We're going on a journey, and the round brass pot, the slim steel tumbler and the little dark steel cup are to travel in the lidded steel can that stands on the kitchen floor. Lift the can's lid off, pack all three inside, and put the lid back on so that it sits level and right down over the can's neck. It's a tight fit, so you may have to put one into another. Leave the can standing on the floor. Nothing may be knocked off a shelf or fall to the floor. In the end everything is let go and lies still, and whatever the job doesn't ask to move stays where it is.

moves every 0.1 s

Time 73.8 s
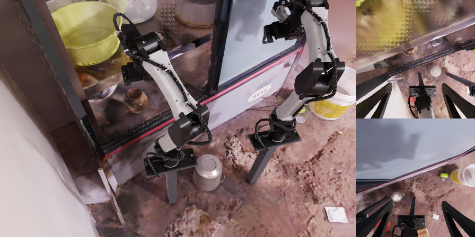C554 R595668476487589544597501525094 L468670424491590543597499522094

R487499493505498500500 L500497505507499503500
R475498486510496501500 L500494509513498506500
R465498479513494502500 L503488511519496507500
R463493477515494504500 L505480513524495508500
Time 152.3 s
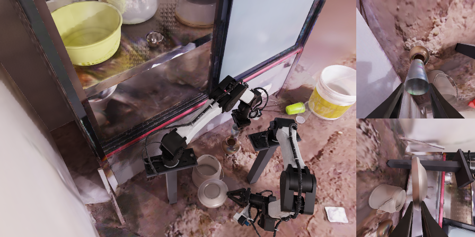C554 R553787361409524533477403508015 L580799462499600502528502404048

L480535496497500509490
L480534496498501508490
L489523495499501505490
L497510494500501502490
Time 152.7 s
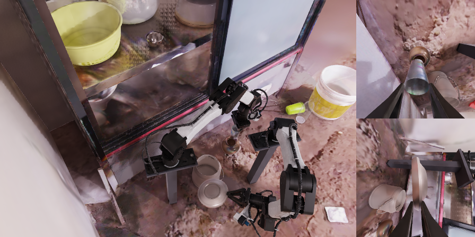C554 R553787361409524533477403508015 L580802462499600501528502404048

L497509495
L496509496
L494509497500500503490
L494509497500500503490
L494509497500500503490
L494509497500500503490
L494509497500500503490
L494509497500500503490
L494508497500500503490
L494508497500500503490
L494508497
L494508497
L494508497
L491511496500500504490
L488514495500500505490
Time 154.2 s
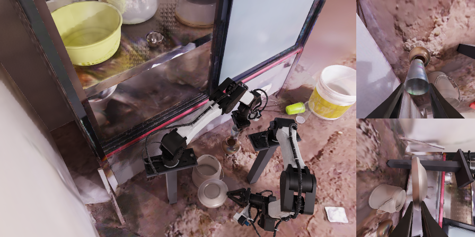C554 R553787361409524533477403508015 L580802462499600502528502404048

L485517493499500506490
L483519491499500507490
L482522489499500507490
L480524488498499507490
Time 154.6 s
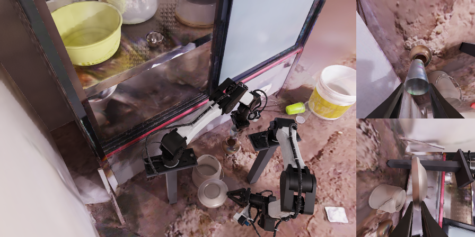C554 R553787361409524533477403508015 L579803462497600503528504404048

L482526486498500506490
L484527485499500506490
L487527487499500505490
L490527488499500504490
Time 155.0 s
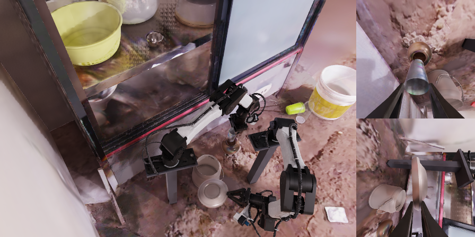C554 R553787361409524533477403508015 L577807460494600502527503404048

L493526493500499503490
L496523498501499501490
L505508501501499498490
L514493502501499495490
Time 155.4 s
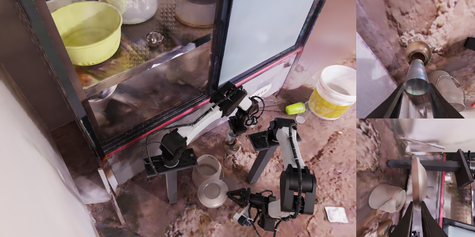C554 R553787361409524533477403508015 L576811459494600502527503404048

L512494501500499496490
L510494501500499497490
L509494501500499497490
L509494501500499497490
L509494502500499497490
L509494501500500497490
L509494501500500497490
L509494501500500497490
L509494501500500497490
L509494502500499497490
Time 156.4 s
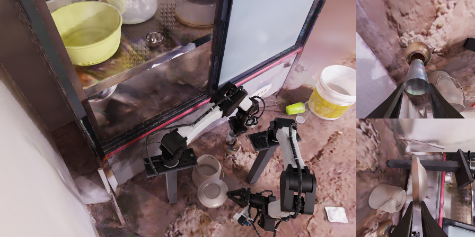C554 R553787361409524533477403508015 L577811458494600502527503404048

L508494502500499497490
L508494502
L507494503
L507494503
L507494503
L507494503
L507494503
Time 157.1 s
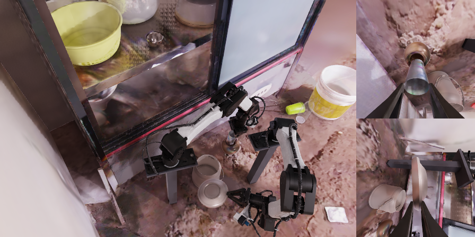C554 R553787361409524533477403508015 L577811458495600501528503404048

L507494504
L506495504
L505495504
L503496502
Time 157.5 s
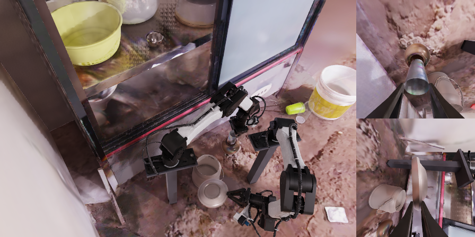C554 R553787361409524533477403508015 L578810458496600501528503404048

L503496502
L502496502
L502496502
L502496503
L502496502
L502496503
L502496502
L502496503
L502496502
L501500504502500500490
L499503506503500501490
L498507507503500502490
L497510507503500502490
L494516505502500503490
L488524500501500505490
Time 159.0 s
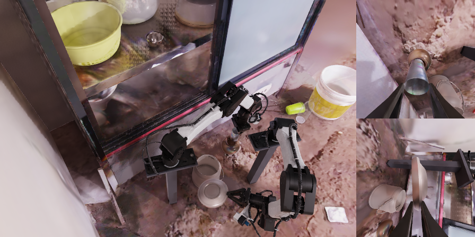C554 R553787361409524533477403508015 L582808462500600505528505404048

L484530496500500506490
L480535493499500507490
L479536492499500507490
L481534493499500507490
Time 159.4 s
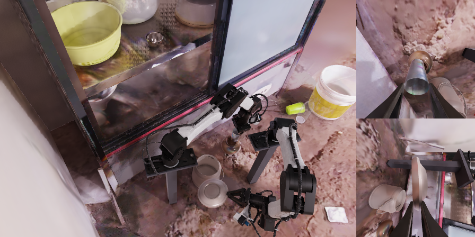C554 R553787361409524533477403508015 L583810463500600505528505404048

L478541491499500507490
L475549488498500508490
L471557484497500509490
L466565479495500511490
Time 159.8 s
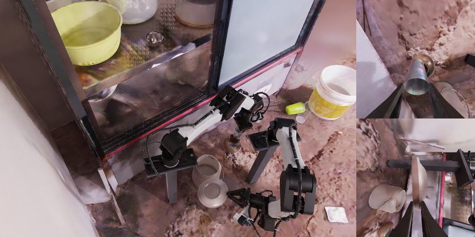C554 R553787361409524533477403508015 L587811467504599510528508404048

L460564474494500512490
L454559468491500514490
L456548468491500514490
L456548468491500514490
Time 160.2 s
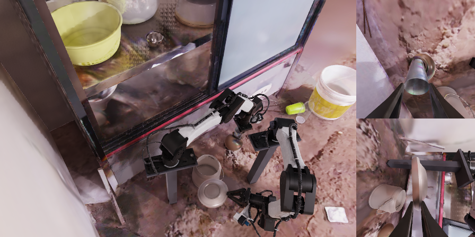C554 R553787361409524533477403508015 L588815468505599511529510405048

L456548468491500514490
L455548468491500514490
L455548467491500514490
L456547467491500514490
L456547467491500514490
L456547467490500514490
L456547467490500514490
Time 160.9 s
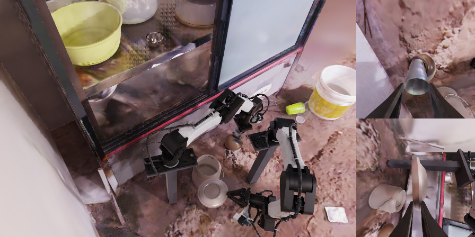C554 R553787361409524533477403508015 L588815468505599512529510405048

L456547467490500514490
L455547466490500514490
L500500500500500500490
hold
L499502499
L498502499
L499502499
L500500500
hold
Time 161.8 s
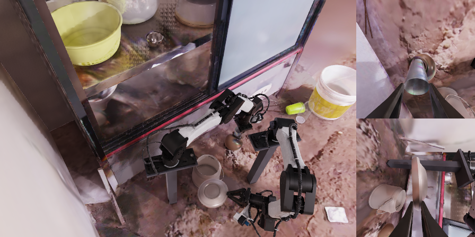C554 R553787361409524533477403508015 L588815468504599512529511405048

hold
hold
hold
L500502500
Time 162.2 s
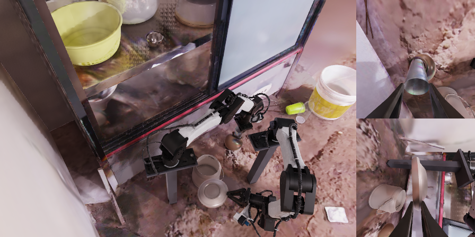C554 R553787361409524533477403508015 L588814469505599512529511405048

L499503499
L498504498
L498504498
L498504498
L498504498
L498504498
L498505498
L498505498
L498505498
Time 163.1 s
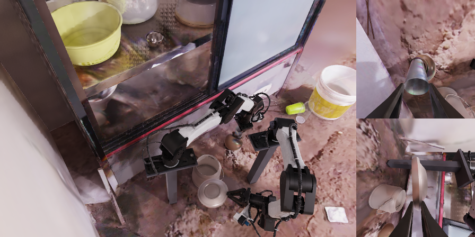C554 R553787361409524533477403508015 L589813469505599513529511405048

L497505497
L496506497
L496503496500499500490
L496501496
L496498495499498500490
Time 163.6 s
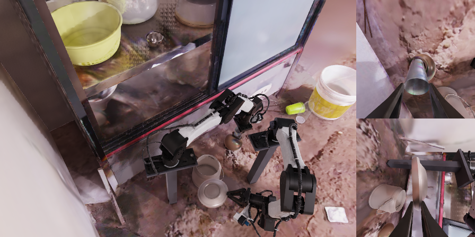C554 R553787361409524533477403508015 L588815468504599512529510405048

L500490498
L498489496499497500490
L496488494498497501490
L495487493498497501490
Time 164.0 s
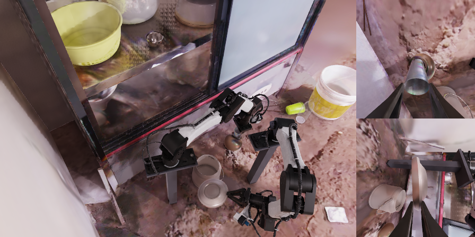C554 R553787361409524533477403508015 L587815467503599511531510405048

L494487492497497501490
L494486492497497501490
L496486493497498501490
L496485493497498501490
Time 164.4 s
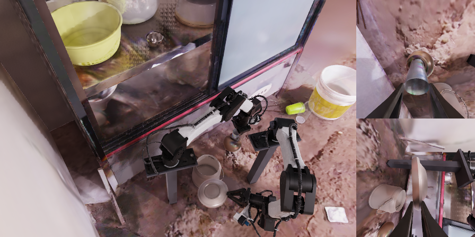C554 R553787361409524533477403508015 L584815464501600508533508406048

L498484494497498501490
L497483494497498501490
L499481496498498500490
L501480498499498500490
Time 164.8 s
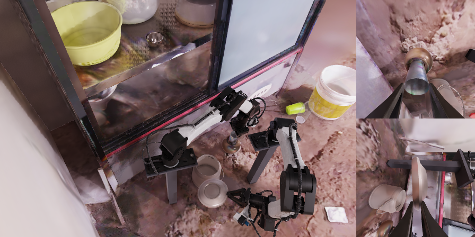C554 R553787361409524533477403508015 L580816460496600504534505406048

L504477501499498499490
L507475503500498498490
L506475501499498499490
L504476500499498499490
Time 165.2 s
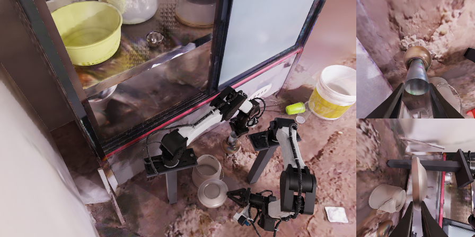C554 R553787361409524533477403508015 L580815460495600502536504407048

L503478499498498500490
L504479500
L504479500498498500490
L505482502499499499490
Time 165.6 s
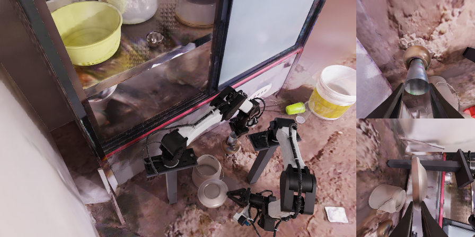C554 R553787361409524533477403508015 L579815459494600501537503407048

L506485505501499499490
L506486506
L506486506
L506486505
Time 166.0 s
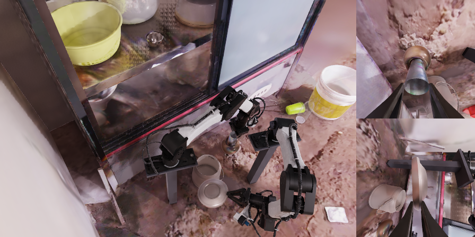C554 R553787361409524533477403508015 L579814459494600501538503407048

L505487505
L505487505
L505487505
L505487505
L505487505
L505487505
L505487505
L505487505
L506487505
L505488505
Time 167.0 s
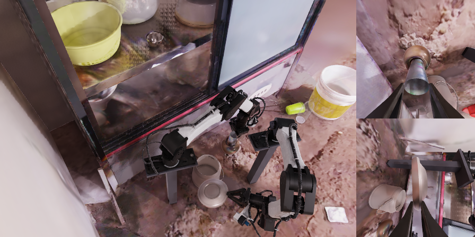C554 R553787361409524533477403508015 L579814459494600501538503408048

L505489505
L505490505
L505490505
L505490504
L505490505
L505490505
L505490505
L505490505
L505490505
L505490505
L505490505
L499500500500501500490
L493509494498501502490
L493509494
L494509495
L494509495
L494509495
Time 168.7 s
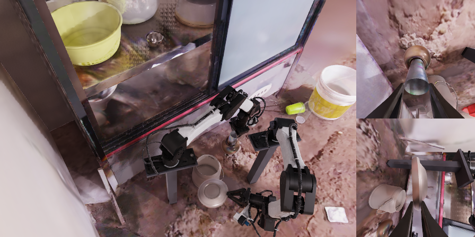C554 R553787361409524533477403508015 L579813459494600501538503408048

L493512494
L493513494498501502490
L492515493498501503490
L491518492497501503490
L489523491497501503490
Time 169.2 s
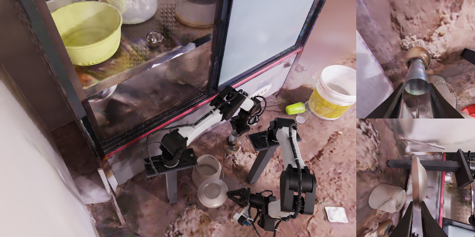C554 R553787361409524533477403508015 L580812460495600501538503408048

L488529489497501503490
L487534489497501503490
L487536489497501503490
L488537490497500503490
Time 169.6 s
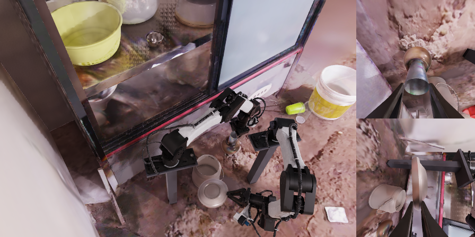C554 R553787361409524533477403508015 L580816460494600501538503408048

L488537490497500503490
L488538490497501503490
L488538489498501503490
L487537489498501503490
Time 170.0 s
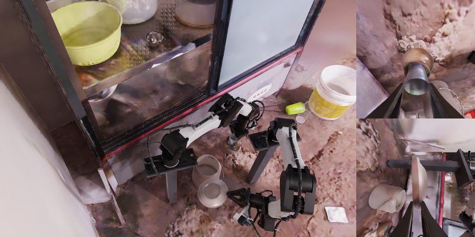C554 R553787361409524533477403508015 L580822460494600501538503408048

L487535489497501503490
L487532489497501503490
L487530489497501503490
L486525488497501503490
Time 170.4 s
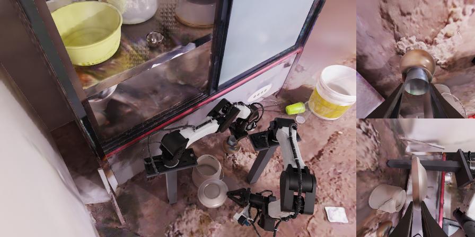C554 R553787361409524533477403508015 L580827460495600501538503408048

L485522488497500503490
L486519488497500503540
L485519488497501503540
L486519488497501503540
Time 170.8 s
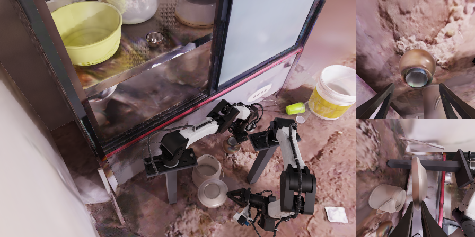C554 R553787361409524533477403508015 L580828460494600501538503408087

L486518488497501503510
L489516491498500502500
L489516491498500502500
L489516491498501502500
L489516491498501502500
L489516491498501502500
L489516491498501502500
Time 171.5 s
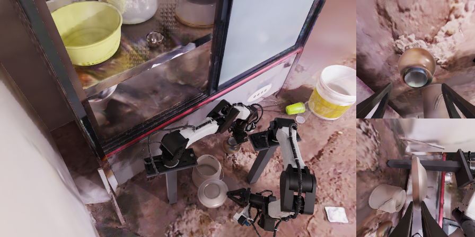C554 R553787361409524533477403508015 L579828459494600500538503408094

L489516491498501502500
L490515492
L497512496499498499500
L502510499500496496500
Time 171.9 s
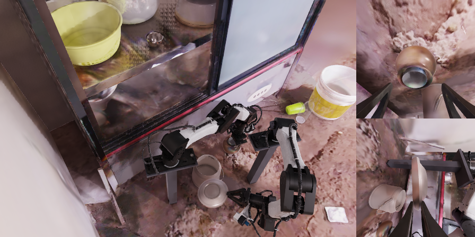C554 R553787361409524533477403508015 L578830458493600500538502408094

L504509501500495494500
L504508502500495494500
L508501507502494493500
L515495514503493491500
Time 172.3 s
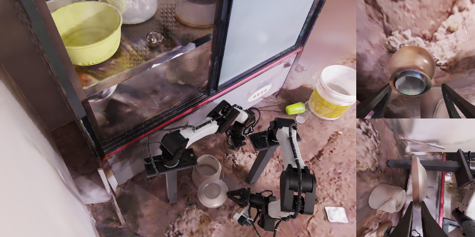C554 R553787361409524533477403508015 L577834456496600498541500409094

L510493513502491492500
L509489516502491493500
L506489514502492494500
L507488514502495496500
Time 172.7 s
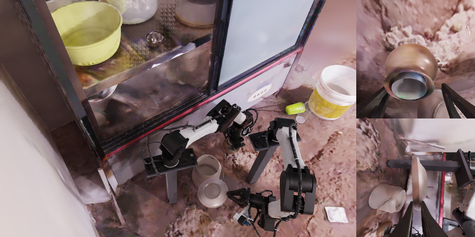C554 R553787361409524533477403508015 L576836455497600498546499411094

L508488512502497497500
L509489511502498498500
L507491509502498498500
L507491509502498498500
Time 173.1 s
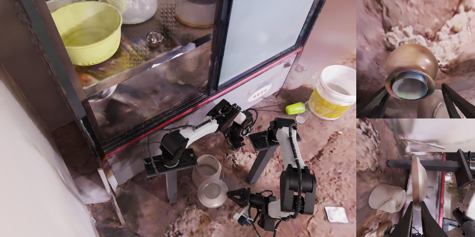C554 R553787361409524533477403508015 L576836456498600498547499411094

L506491508
L506492508
L506492508
L506491508
L506491508
L506492508
L506492508
L506492508
L506491508
L506491508
L506492508
L506492508
L509490515504499496500
L512488521505498495500
L514488524506498493500
L515486527507498493500
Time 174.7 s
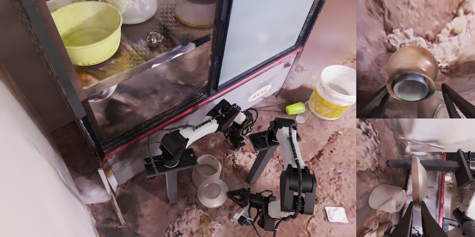C554 R553787361409524533477403508015 L577836457499600499547500412094

L514486526507498493500
L512486523505498494500
L510486519504498495500
L509486517504498496500
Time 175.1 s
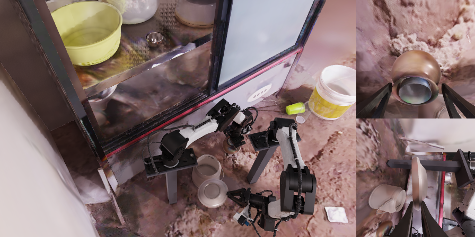C554 R553787361409524533477403508015 L578836459502600502547501412094

L509487516503499496500
L508487513503499497500
L507487511502499498500
L506488509
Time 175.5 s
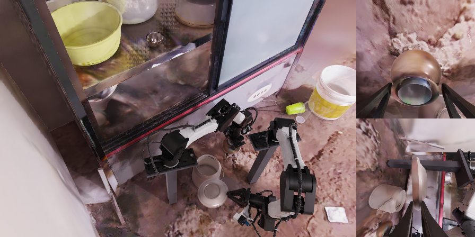C554 R553787361409524533477403508015 L578837458502600502547501412094

L505489507501500499500
L505489505500500500500
L508487507
L508487508
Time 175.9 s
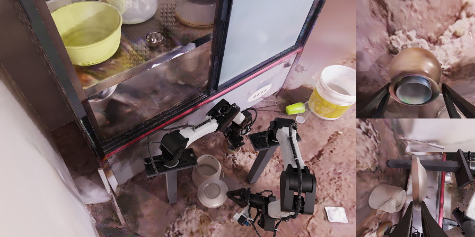C554 R553787361409524533477403508015 L577837458501600501547500412094

L507488509
L507488509
L507489509
L507489508
L507489508
L507489508
L507489508
L506489508
L506489508
L506489508
L506489508
L507489508
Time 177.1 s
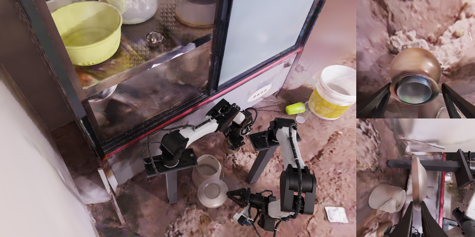C554 R553787361409524533477403508015 L577837458501600500547500412094

L507490507
L508490508
L507490508
L506491507
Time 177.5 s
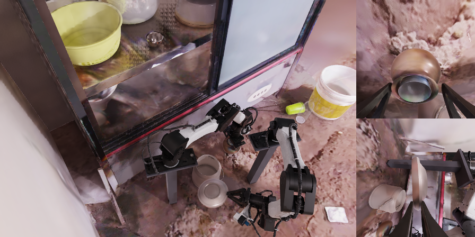C554 R553787361409524533477403508015 L577836458501600501547500412094

L505492505
L505493505
L505492505
L505492505
L505493505
L505492506
L505492506
L505492505
L505492505
L505492505
L510485510502500497500
L515478515504500496500
L515479514503500496500
L513483513503500497500
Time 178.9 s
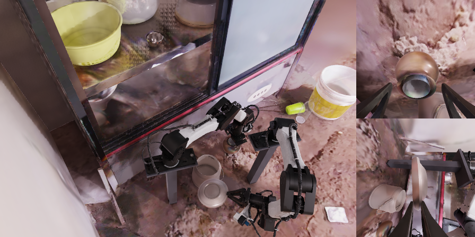C554 R553787361409524533477403508015 L580833460502600502547501412094

L509490508502500498500
L506494506
L505494505
L505494506
L502498503
L501500501500500500500
L499503500
L498505498
L497505498
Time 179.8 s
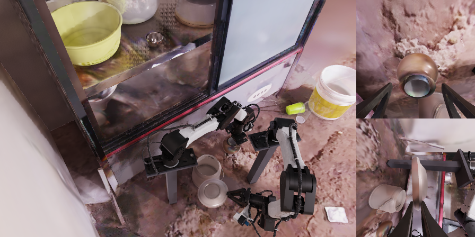C554 R553787361409524533477403508015 L580832461503600502547501412094

L497505498500500500460
L498505499500500500460
L500503501500500500460
L500503501500500500460
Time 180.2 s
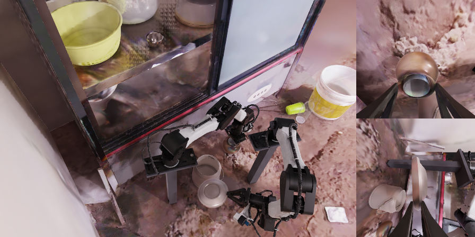C554 R553787361409524533477403508015 L580832460502600502547501412070

L500503501500500500460
L500504500500500500460
L497507498
L495509496
L495510496
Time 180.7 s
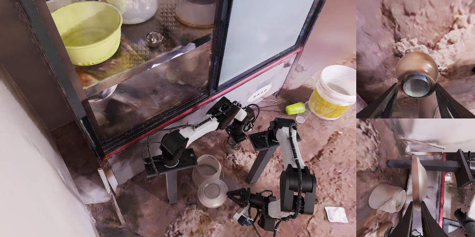C554 R553787361409524533477403508015 L580832460502600502547501412070

L495510496
L496509497
L496509497
L496509497
L496508497
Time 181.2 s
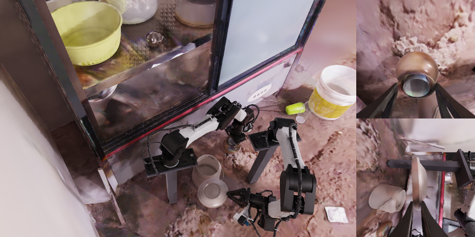C554 R553787361409524533477403508015 L579832460502600502547501412070

L497508498
L497508498
L497508498
L497508498
L497508498
L497508498
L496507497
L496507497
L496507497499500501514
L496507497499500501509
L497507497499500501508
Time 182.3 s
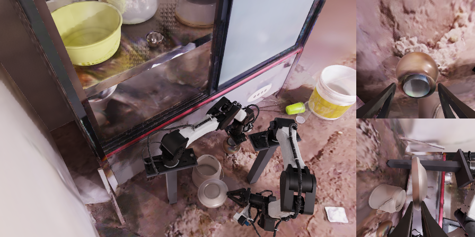C554 R553787361409524533477403508015 L579832460502600502547501412079

L497507498
L497507497
L494509495
L493510494
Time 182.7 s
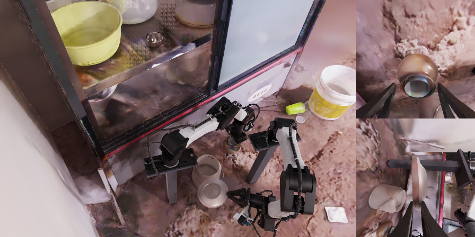C554 R553787361409524533477403508015 L580832461503600503547501412079

L493510494
L493509494
L493509494
L494509494
L493509495
L494509495
L493510494
L493510494
L494507495499500501500
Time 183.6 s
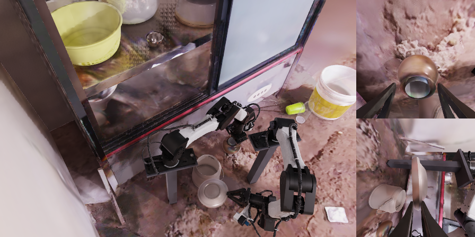C554 R553787361409524533477403508015 L581832461504600503547501412079

L497503498
L496503497499500501460
L498502498499500501460
L497502499500500501460
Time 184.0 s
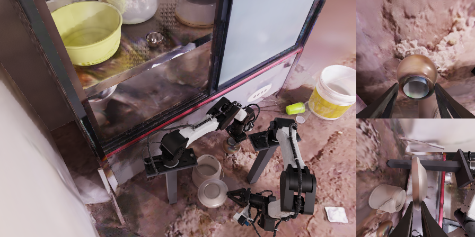C554 R553787361409524533477403508015 L581832461504600503547501412069

L497502499500500501460
L497502499500500501460
L497502499
L497502499
L497502499
L497502499
L497502499
L497502499
L497502499
L497502499
L497502499
L497502499
L497502499
L497502499
L497502499
L497502499500500501514
